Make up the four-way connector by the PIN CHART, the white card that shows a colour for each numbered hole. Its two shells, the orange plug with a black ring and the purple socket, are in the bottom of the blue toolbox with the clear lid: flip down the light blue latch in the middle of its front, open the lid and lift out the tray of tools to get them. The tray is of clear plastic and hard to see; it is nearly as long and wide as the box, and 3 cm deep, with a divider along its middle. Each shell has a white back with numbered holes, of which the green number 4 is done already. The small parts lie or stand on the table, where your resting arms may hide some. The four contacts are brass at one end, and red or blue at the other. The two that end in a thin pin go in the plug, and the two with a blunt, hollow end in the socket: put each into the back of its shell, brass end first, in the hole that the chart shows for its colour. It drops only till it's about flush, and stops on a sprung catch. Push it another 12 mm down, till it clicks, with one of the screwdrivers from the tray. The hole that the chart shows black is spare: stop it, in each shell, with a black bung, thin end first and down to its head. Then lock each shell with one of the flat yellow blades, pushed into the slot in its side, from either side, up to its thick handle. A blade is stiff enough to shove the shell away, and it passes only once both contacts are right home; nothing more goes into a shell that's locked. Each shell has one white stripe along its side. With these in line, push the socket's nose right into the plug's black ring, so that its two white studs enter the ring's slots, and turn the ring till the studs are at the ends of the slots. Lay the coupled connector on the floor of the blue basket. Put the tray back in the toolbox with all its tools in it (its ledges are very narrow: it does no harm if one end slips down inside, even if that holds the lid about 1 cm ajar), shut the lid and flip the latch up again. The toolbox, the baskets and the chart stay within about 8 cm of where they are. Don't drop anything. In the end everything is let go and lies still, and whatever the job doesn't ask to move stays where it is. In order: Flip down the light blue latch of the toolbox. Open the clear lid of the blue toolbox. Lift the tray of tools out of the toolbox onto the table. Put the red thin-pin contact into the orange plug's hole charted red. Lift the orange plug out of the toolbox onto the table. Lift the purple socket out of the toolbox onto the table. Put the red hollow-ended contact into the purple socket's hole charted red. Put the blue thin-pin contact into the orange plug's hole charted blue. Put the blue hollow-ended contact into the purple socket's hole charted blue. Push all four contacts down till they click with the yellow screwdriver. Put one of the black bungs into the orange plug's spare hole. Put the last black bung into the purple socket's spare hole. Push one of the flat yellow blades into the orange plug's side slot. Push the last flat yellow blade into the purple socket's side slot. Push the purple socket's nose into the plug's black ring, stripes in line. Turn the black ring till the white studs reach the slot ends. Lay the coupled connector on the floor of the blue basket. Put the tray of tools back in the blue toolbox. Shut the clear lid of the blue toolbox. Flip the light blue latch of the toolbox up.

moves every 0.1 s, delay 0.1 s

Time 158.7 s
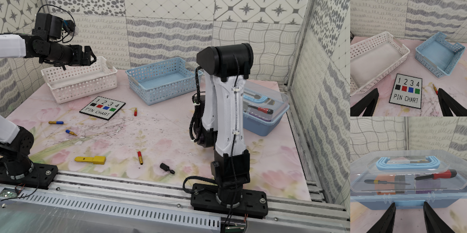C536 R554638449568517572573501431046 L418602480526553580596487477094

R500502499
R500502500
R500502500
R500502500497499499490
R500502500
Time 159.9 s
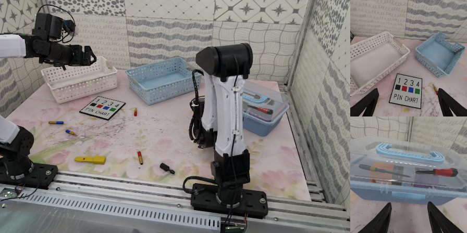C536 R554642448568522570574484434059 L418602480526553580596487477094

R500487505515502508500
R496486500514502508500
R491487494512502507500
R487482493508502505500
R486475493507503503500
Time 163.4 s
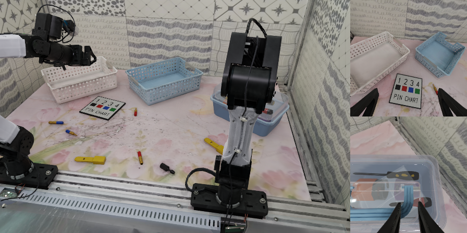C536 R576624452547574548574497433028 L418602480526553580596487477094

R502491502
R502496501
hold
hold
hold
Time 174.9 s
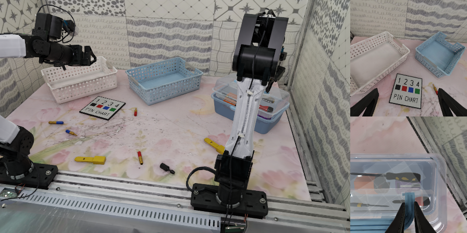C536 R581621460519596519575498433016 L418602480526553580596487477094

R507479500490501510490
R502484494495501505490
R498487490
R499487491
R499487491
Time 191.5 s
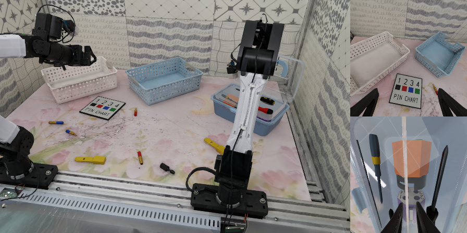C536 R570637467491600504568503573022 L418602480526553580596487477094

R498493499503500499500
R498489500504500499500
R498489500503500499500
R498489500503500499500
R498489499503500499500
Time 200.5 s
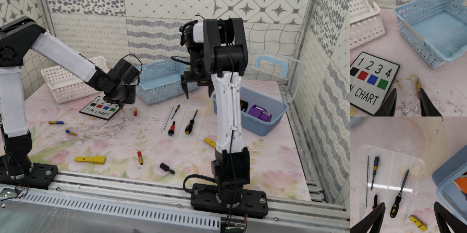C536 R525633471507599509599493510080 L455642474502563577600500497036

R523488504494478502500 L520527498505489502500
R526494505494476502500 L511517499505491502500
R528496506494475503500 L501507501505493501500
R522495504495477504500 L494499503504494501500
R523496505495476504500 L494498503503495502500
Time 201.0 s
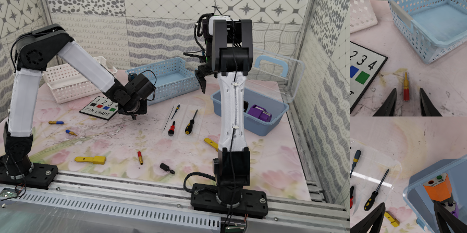C536 R541631477507599507594491534080 L461649473498561579600500503036

R522497504495475505500 L494499502502496503500
R517498503496478505500 L494499502502497503500
R515501500496479505500 L495501501501498503500
R510502498496481506500 L495504499500499503500
R506502500496482506500 L496504499
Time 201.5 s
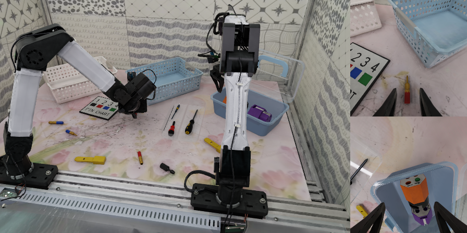C536 R553632480507600504583492556080 L461648474495559581600500506036

R504502500497484506500 L498503499
R498500498497489506500 L499502499
R494501496497490506500
R492502497497492506500
R493504497497492506500
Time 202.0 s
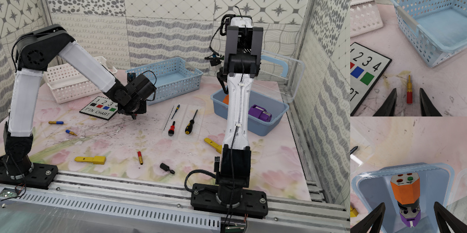C536 R557633481506600503575493566080 L460649474494559580600502506036

R494505497497493506500
R495504497497494506500
R494503497498494506500
R492501497499496506500
R490499497499497506500
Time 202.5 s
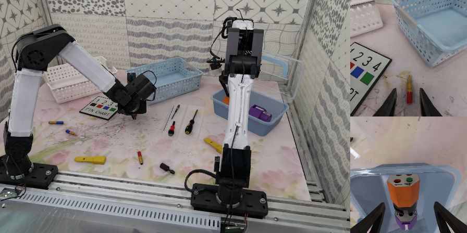C536 R559636482506600500569496572080 L460649474494559580600502506036

R489499497499498506500
R489499497499499506500
R489499497499500506500
R489499497499500506500
R490499497499500506500
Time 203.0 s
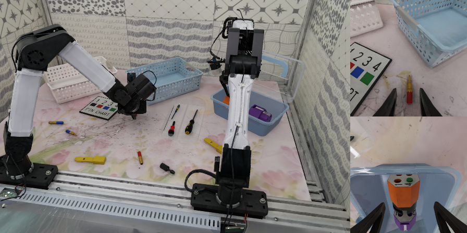C536 R558636482505600501568496573080 L460649474494559580600502506036

R492499497499500504500
R495498497
R498498498
hold
hold
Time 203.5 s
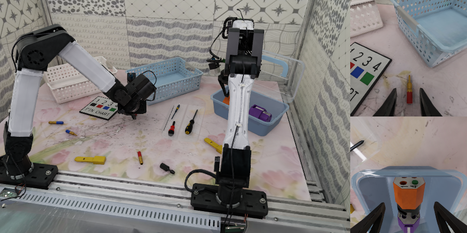C536 R556636481500600499568500573080 L460649474494559580600502506036

hold
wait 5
R500507501500501500500 L501509499
R499515502500502500500 L502517499
R499523502 L502520499
R500526502 L502517499
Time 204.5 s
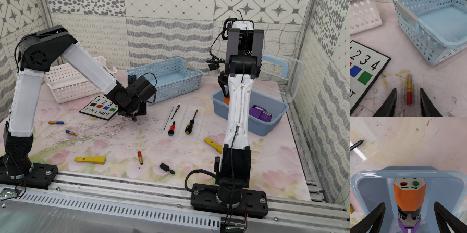C536 R556639480500600498568501573080 L460653474493560580600503506036

R501522503 L503508500
R501518505 L504505501
R501516505 L504505500
R500514505 L503506500
R500512503 L502506499
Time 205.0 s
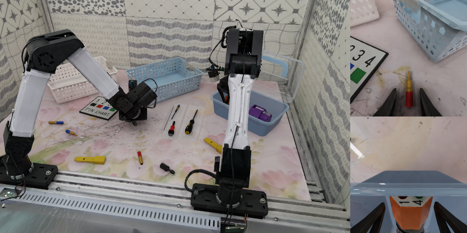C536 R556646480500600498569501573080 L460657474493560580600503506036

R500512503 L501503499501500499492
R500513502 L501503499500500500492
R500513502 L500503498
R500512501 L500503498
R500510501500501500493 L500503498500500501471
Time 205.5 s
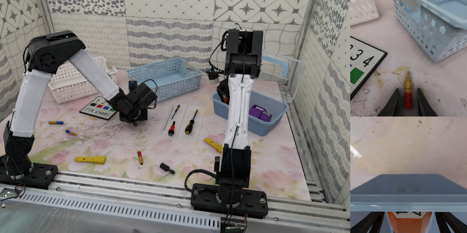C536 R556648481500600499569500573080 L460657474494559581600502507029

R500508500500501500493 L500503498500500501471
R500507500 L500503498500500500488
R500507500 L500503498499500500490
R500506500 L500503498499500500490
R500504500 L500503498499500500490
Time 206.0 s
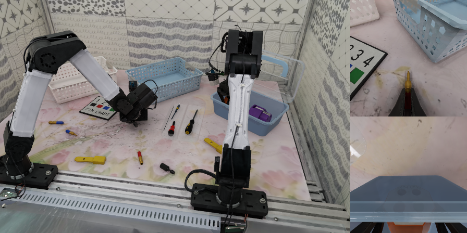C536 R556649481500600500569500572074 L460657474493558581600502507010

R500504499500501500476 L500503498
R500504499499500500476 L500503498
R500502500500500500487 L500503498
R500502500500500500487 L500503498
R500502500500500500487 L500503498
R500502499 L500503498
R500502499 L500502499
R500502498 L500502499
R500502498 L500502499
R500502498
R500502498
R499502498
R500502498
R500502498
R500502498
R499493498 L500492500502500499490
R499484498 L500484500505499497490
R500472499 L500474500504499498490
R500459500 L499466500502500499490
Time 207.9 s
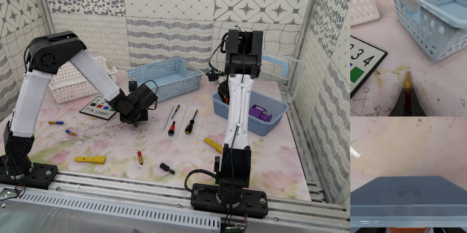C536 R556649481500600499570501572064 L461657474493558582600501507010

R500448502 L491464501496496494490
R500444499 L484463505493491488490
R499460494 L487464509496491486490
R496462490499502500490 L487465511496489485490
R493461487500504500490 L486467510495488485490
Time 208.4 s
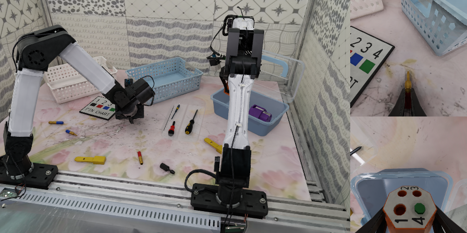C536 R557634483501600503570497572064 L457654470493568573600500510010

R493456491503504499490 L488467510496488485490
R484450499508505498490 L488464511497488484490
R475446503512506498490 L488464511497488484490
R469441506515507498490 L487464510496488484490
R477445505514505498490 L492466511500490487490
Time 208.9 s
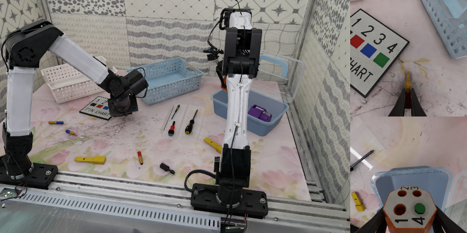C536 R551627482500600503574498567064 L451653469493579561597492522010

R477446508516506498490 L493466511500491487490
R475451511516507498490 L492466510499490487490
R469452514517508498490 L489464511498489486490
R474455512515506498490 L492464513501490487490
R471455514516506499490 L493465511501490488490
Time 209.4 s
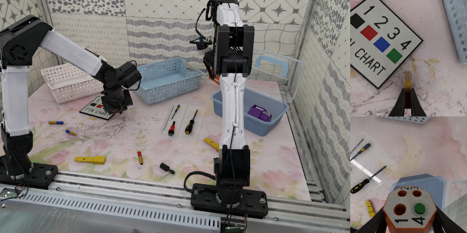C536 R540619485502599512578491562064 L447651467495587550593486534010

R472457515517507499490 L492466510499490488490
R468459516517508499490 L489465510498489487490
R475466513515506499490 L491465512501491488490
R472465516516506500490 L491465510501491488490
R471469517517507500490 L491466509500490488490
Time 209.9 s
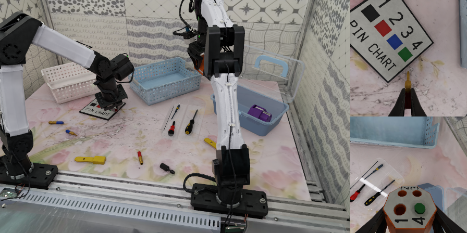C536 R525611489502597524581484557064 L443648465499592539587482545010

R467465520519508500490 L489466509498489487490
R473470518517506499490 L491467512501491489490
R470469518518507500490 L492467510501491489490
R470471520519508500490 L491467508500491489490
R466470523520509501490 L489465508499489488490
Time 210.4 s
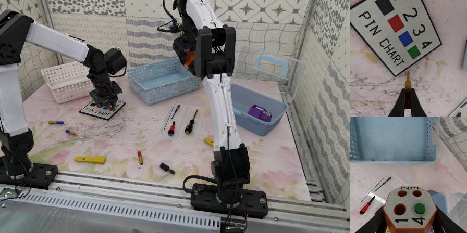C536 R513607492504594534583479551064 L439646464504596529581480555010

R472472520518507501490 L491466511502491490490
R470473519520508502490 L491467509501491490490
R470475516521509502490 L490468508500490489490
R465472516524510502490 L487467507498489488490
R471458515525508503490 L490468509501491490490
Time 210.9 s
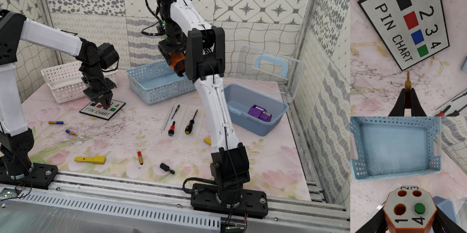C536 R498612494508591541586473543064 L435642462511598517571481567010

R468446514530508506490 L490468507501491490490
R469444512533509507490 L489468505499490489490
R470447510532510506490 L487467506499489489490
R464450508535510508490 L485466505498488488490
R460452507537510509490 L485466503496488488490
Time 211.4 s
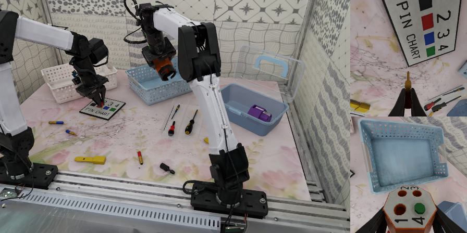C536 R483612493509582557588467534064 L431638460520598507561482577010

R469453506534510509490 L487468502497489489490
R469449507537510511490 L486468501496488489490
R470447506540511514490 L485468498495488488490
R478446505536511513490 L487469500498490490490
R474446501537510515490 L486468499497489489490
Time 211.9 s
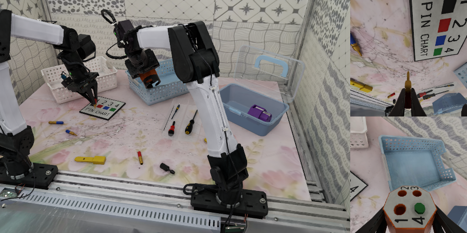C536 R470619487510568572589462524064 L426634458531595495546489588010

R472447499539511516490 L486468497496488488490
R480447499535510515490 L487470499498489490490
R480451496535510516490 L486471498497489490490
R481453494537511519490 L487470496496489490490
R486455494534511518490 L487471498497490491490
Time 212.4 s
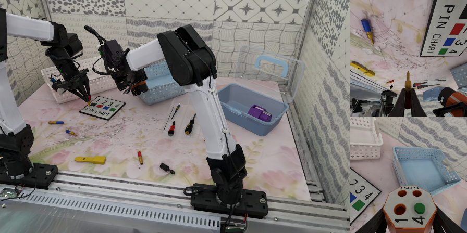C536 R461623481509549586592462512064 L422630455543589488534497594010

R486460490533511519490 L487472497497490491490
R486463490533511521490 L488473495496490491490
R489473487532512521490 L487473494496490491490
R490484483530511520490 L490476497499493494490
R492491481527511519490 L494480499502496496490
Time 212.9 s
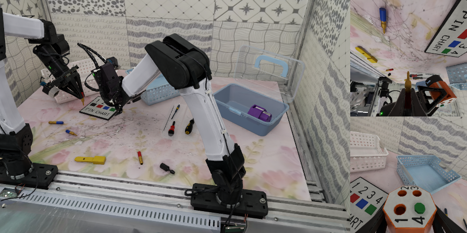C536 R455628473508527596596471500064 L418625453554582483521506598010

R494493478526511519490 L497483501505498498490
R497481486522510518490 L496485502506499499490
R499481484521510520490 L495486503507499500490
R501482482520510520490 L494486503507499501490
R502487481519509519490 L495487503506499501490
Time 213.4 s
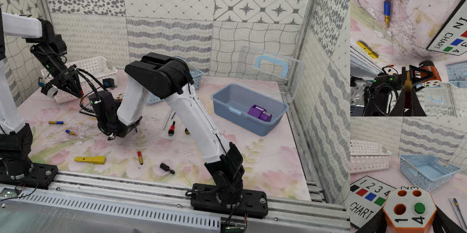C536 R452636465511511599598481491064 L418623452556581484520506598010

R502494484515507516490 L496491503504499501490
R503493489512506514490 L497497502
R504489494510506514490 L498502500
R503485496508505513490 L498502500
R502488497507504511490 L499502500
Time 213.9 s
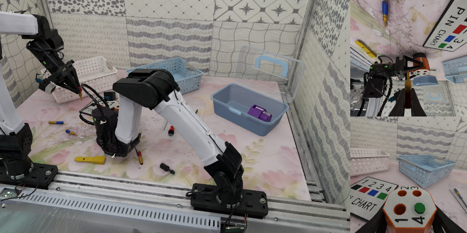C536 R453641460514503599599489487064 L418621453556582487519502598010

R501491498505504509490
R500494499505503508490
R499496499504503506490
R499498499503503505490
R498501500502502503490
